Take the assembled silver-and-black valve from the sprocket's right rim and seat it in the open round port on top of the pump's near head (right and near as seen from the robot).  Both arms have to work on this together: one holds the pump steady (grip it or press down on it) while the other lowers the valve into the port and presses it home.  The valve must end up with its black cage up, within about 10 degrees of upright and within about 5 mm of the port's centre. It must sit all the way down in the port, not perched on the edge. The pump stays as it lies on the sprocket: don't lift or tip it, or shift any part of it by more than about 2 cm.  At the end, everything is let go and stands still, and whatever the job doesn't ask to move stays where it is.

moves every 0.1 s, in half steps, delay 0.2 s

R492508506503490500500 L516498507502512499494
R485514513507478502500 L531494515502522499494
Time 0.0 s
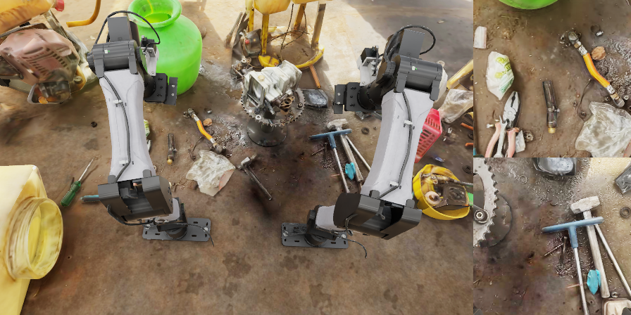C561 R576638366501588548600500496092 L448641372502589545600500497091

R472522523509466505490 L553492526503534497488
R464520528515458506490 L569486536506544495491
R457516536521450506487 L582478541510550494486
R453516540525446505492 L586470543512552493490
R449514542526446507488 L593470545512554493483
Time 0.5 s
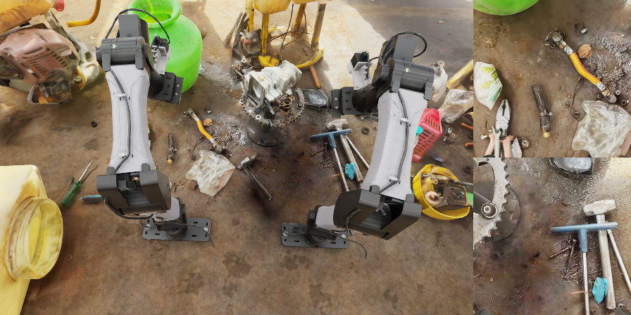C561 R573645369491588547599503512079 L456642376510590543598499480074

R447512542528446505492 L595472548512554493488
R457502533525456505500 L574478535510542494494
R456504535524458506491 L572478533510540494488
R453508537522456508491 L578476537512542493488
R456512535518460506500 L572474533511538491494
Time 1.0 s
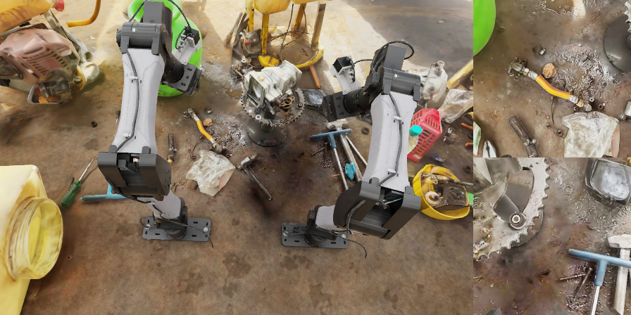C561 R567650375477583551593504537063 L470640384523588541588498453052

R454518536516460507493 L579480535509540492487
R453520537516460507493 L582482535509542492487
R458516530514466507500 L574482529509538492494
R459516532511470507493 L578486528506540492489
R459516532511476507493 L581486528506540492489
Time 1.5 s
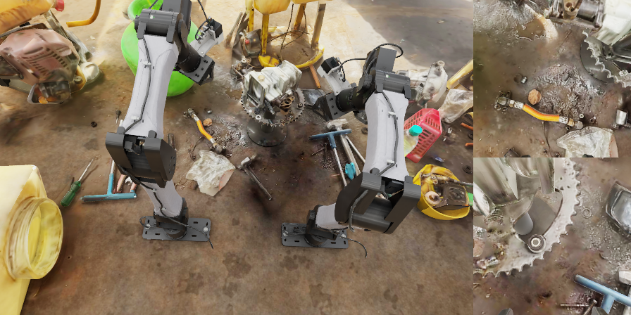C561 R561655381464579550583502556051 L485638392535586537574499433031

R464514525508480506500 L571486522506534492494
R467516523506486508495 L571496513502534493490
R470512523505490506495 L567498511501534492490
R473512520505492506500 L562494511502530493495
R476508515502494506500 L558502506499522493494
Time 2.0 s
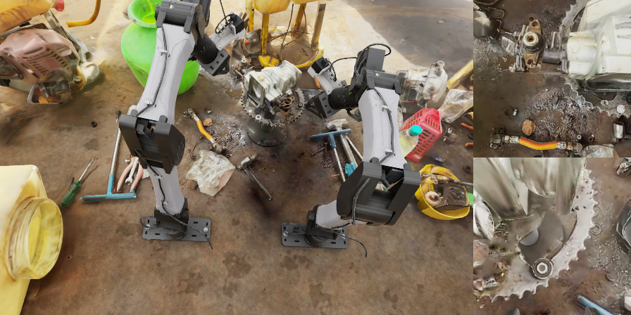C561 R557658385460577550579501562042 L495637398542584534562501421014

R484504509502496506500 L550504500498514494494
R487502506501496507500 L545502501498510494500
R488502505500498506500 L541498505498508494500
R487502503500498506500 L531496506499504493500
R487502503500498506500 L527498504498502494494
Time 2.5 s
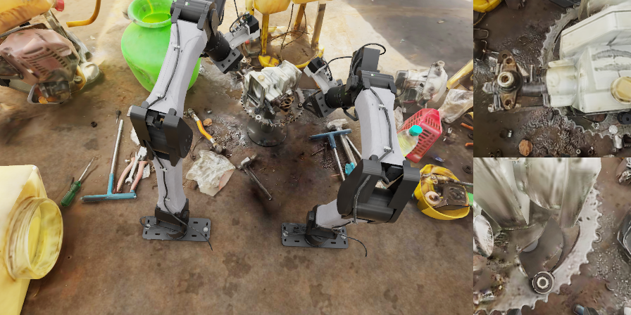C561 R556658386460577550578500563042 L503639400545584530555501416006

R487502503500498506500 L527500504498502494494
R488502502498498507500 L529502507
R488504502498498507500 L531502508
R488504502498498507500 L530500511
R488502502500498506500 L525496511
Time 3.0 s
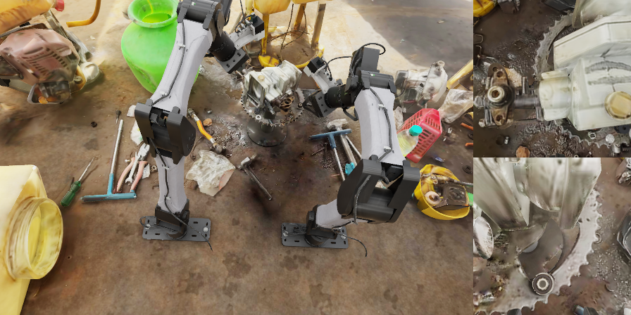C561 R556659386460577550578500563042 L506641400546584528554499416000

R489502499500498506500 L519492510503500495500
R489502499500498506500 L515492511
R489502499500498506500 L513492510
R490500501500498506500 L513492510
R490498501500498506500 L512492508
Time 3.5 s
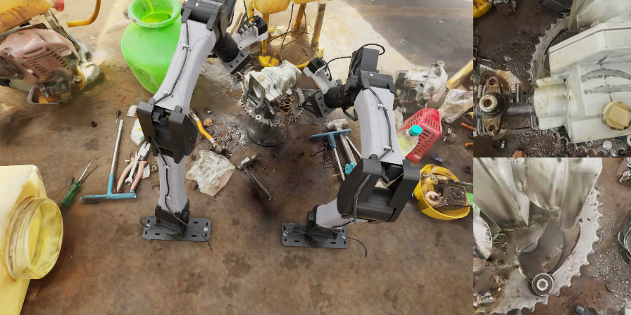C561 R556659386460577550578500563042 L507641400546584528553499415000

R489498499500498506500 L512492508
R489498499500498506500 L512492508
R489498499500498506500 L512492508
R490498501500498506500 L512492508
R490498501500498506500 L512492508
R490500501500498506500 L512494508
R490500501 L512496505
R492500499 L512496505
R492500499 L509496505
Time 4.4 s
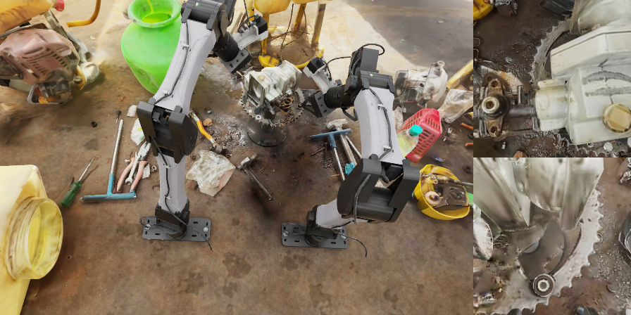C561 R555659387459576550578500563042 L508641401546584529554499416000

R492500499 L509496505
R492500499 L509496505
R492500499 L509496505
R493500501 L509496505
R496500501 L509496505
L509496505
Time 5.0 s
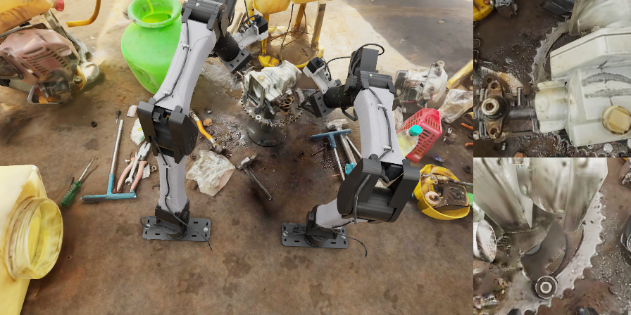C561 R554659386458576550577501564042 L508641401547584529554499416000

L508496504
L507496502
L506496500
L506498500
L504498499
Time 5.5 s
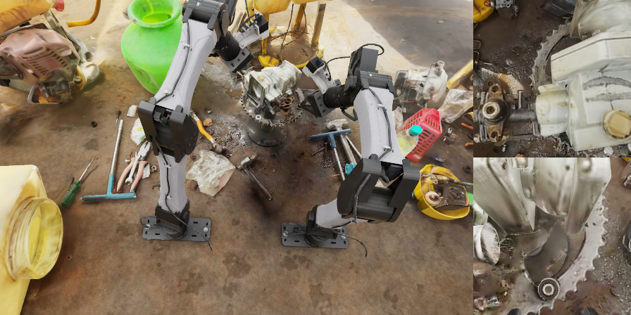C561 R554659386457576550577502564042 L508640401547583529554499416000

L504498499
L504498499
L504498499
L504498499
L504498499
L504498499
L504498499
R497504503 L511504507
R493508504 L514510514
R490516506 L521518522
R488520507 L522524526
R491520511 L519526523
R493518511503502497500 L515526518
R499514511 L510526512
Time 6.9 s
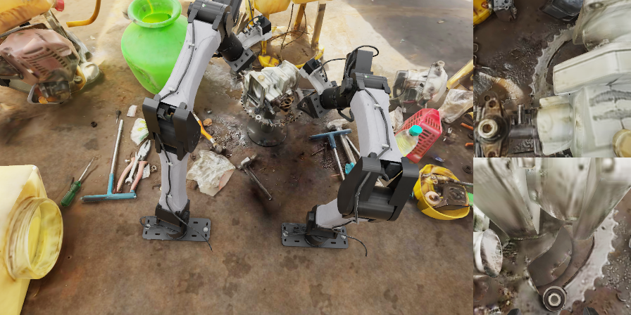C561 R551662387456575549576503565042 L512644405548583529553499415000

R502512509 L506526508
R505508509505502496500 L505522506
R504510507 L504522505
R504510505 L501516502
R504508505 L502512499
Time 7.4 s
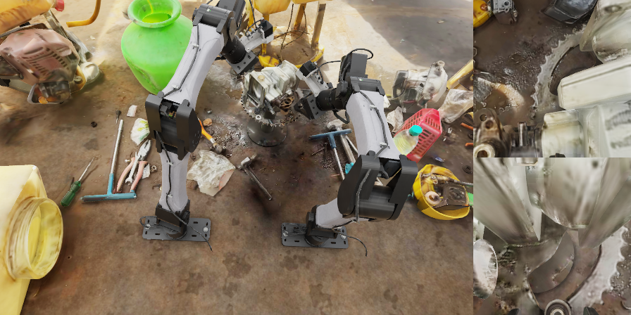C561 R550664388455574549576503565042 L513649407548583528553498415000

R504508505 L500514497
R505508503 L499512493
R505506503 L494510487
R507504502 L491510484494498502500
R506504500 L492508481493498504500
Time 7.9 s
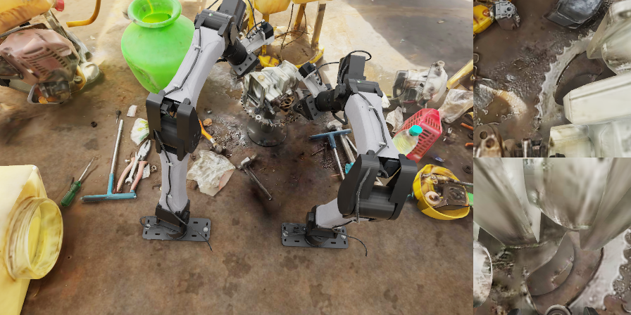C561 R550665389455574550576502565042 L514650409549581531553500415000

R506504500 L492508481493498504500
R506504500 L492508481493498504500
R506502500 L492508481493498504500
R506502500 L492508481494498505500
R506504500 L492508481494500505500
R506502500 L490508482495500504500
R506502500 L490508482495498504500
R506502500 L490508482494498505500
R506502500 L489508481494498505500
R506504500 L489508481494498505500
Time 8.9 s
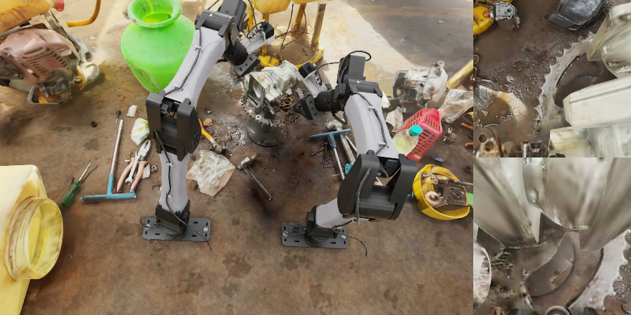C561 R550665389455574550576502565042 L515650409549581531553500415000

R506504500 L491508486495500504506
R506502500 L495508491497500503500
R506502500 L497508497498500501500
R506502500 L500508500
R506502500499502496495 L500508500
R506502500499502496495 L500508500
R506502500500502497492 L499508498
R503500500500502497492 L499508498
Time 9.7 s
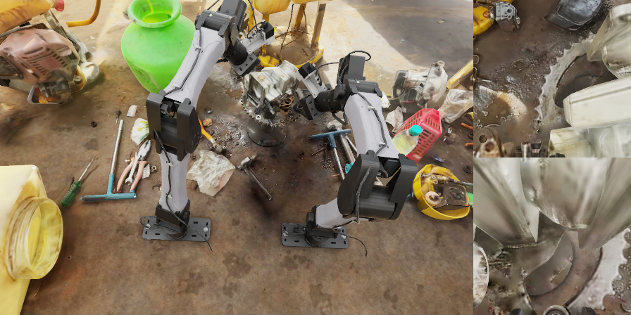C561 R550665389456575550576501565036 L515650409549581531553500415000

R503500500500502497492 L499508498
R503500500500502497492 L499508498
R503500500500502497492 L500508500
R504500499502502499492 L499508498
R503500500500502500492 L499508498
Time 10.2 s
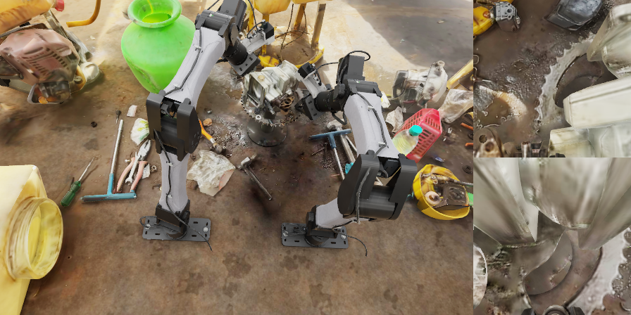C561 R550666389457575550577501564023 L515650409549581531553500415000

R503498500500500500492 L499508498
R504498499500500500492 L499508498
R504498499500500500495 L499508498
R503498497500500500495 L499508498
R503498497500500500506 L497506497
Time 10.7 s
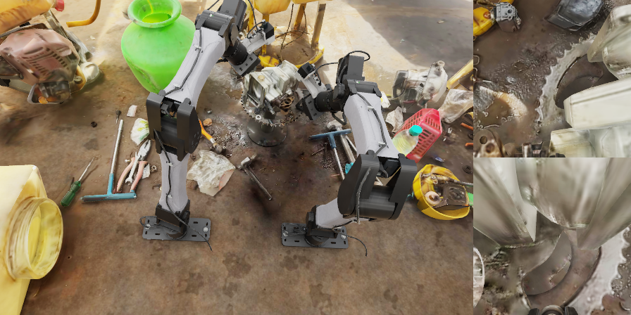C561 R550666389457575550577501564018 L515650410549581531553500415000

L497506497
L497506497
L497506497
L497506497
L497506497
L499506496
L497506497
L497506497
L497506497
L497506497
L497506497
L497506497
R500484497497502497500 L497506497
R502470496495506497500 L497506497
R506450492492512494500 L497506497
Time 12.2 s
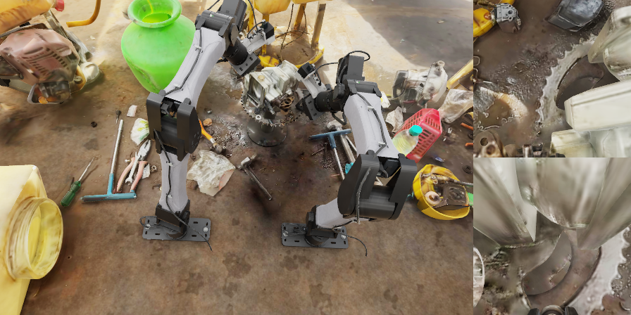C561 R550665389457575550577502564018 L515650410549581531553500415000

R510434497492516491500 L497506497
R509430489489518491500 L497506497
R509430482485520492500 L499506496
R507436471479520491500 L497506497
R503440466478522490500 L497506497
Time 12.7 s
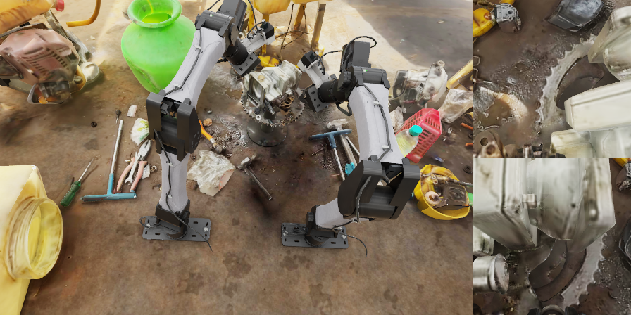C561 R551652388463577551580499560018 L515650410549581531553500415000

R494452455477522491500 L497506497
R486460449477522491500 L499506496
R479476450477522491500 L499506496
R478488456481522493500 L497506497
R483498467484520493500 L497506497
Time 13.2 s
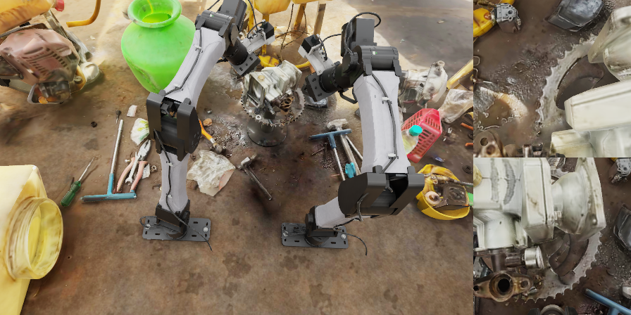C561 R546639380470583547584500554018 L515650410549581531553500415000

R488502479489518493500 L497506497
R489498491498516494500 L497506497
R490498498502514496500 L497506497
R492498499503512497500 L497506497
R496498501503510497500 L499506496
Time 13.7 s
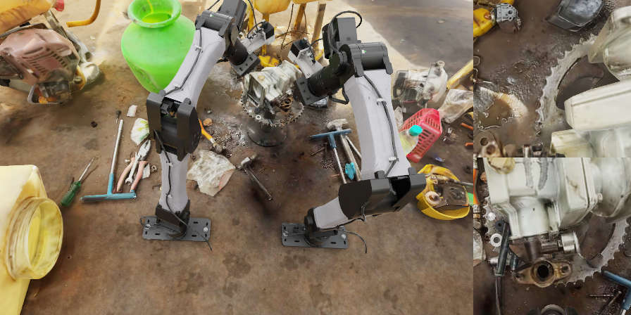C561 R541640375474587542587502550018 L515650410549581531553500415000

R497498505505510496500 L497506497
R496500508506508498500 L497506497
R495504512506508498500 L499506496
R499500514506508498500 L499506496
R500494516509508498500 L497506497
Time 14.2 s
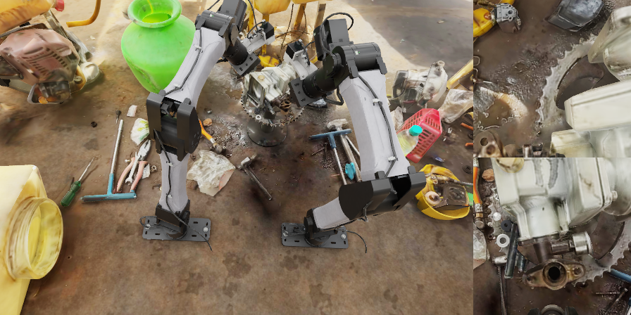C561 R539642374475588540587503549018 L515650410549581531553500415000

R503490516510506499500 L497506497
R503490516510506499500 L497506497
R502492514509506498500 L499506496
R504492515509506498500 L499506496
R503492513509506498500 L497506497
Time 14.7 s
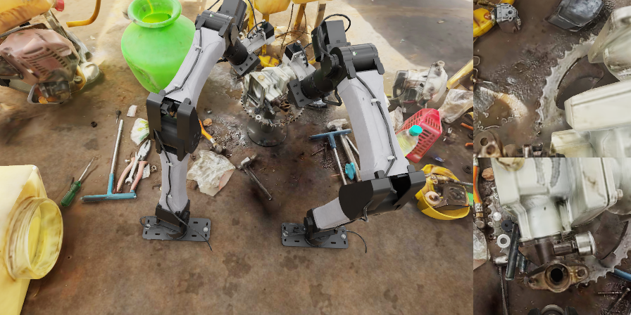C561 R539642375475588540588503548018 L515650410549581531553500415000

R503492513509506498500 L497506497
R503492513509506498500 L499506496
R503492513509506498500 L499506496
R502492514509506498500 L497506497
R502492512509504498500 L497506497
R502494509507504499500 L499506496
R502494506 L499506496
R503494503 L497506497
R503492503 L497506497
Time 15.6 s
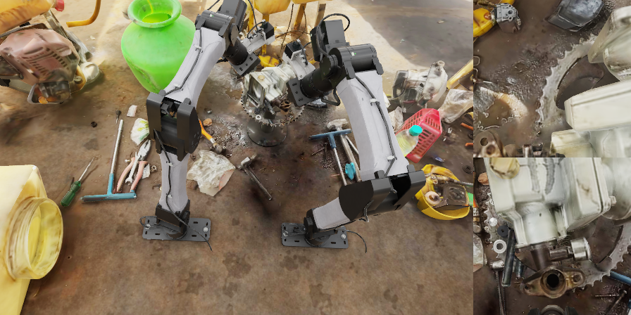C561 R539642376476587542588501547018 L515650410549581531553500415000

R501494502 L499506496
R501494502 L499506496
R501494502 L497506497
R501494502 L497506497
R501494504 L499506496
R500494503 L497504497
R500496503 L497506497
R500496503 L499506496
R501496502 L497506497
R501496502 L499506496
R500506506 L499504498500500500500
R496514508500500500500 L500502500
R495520512
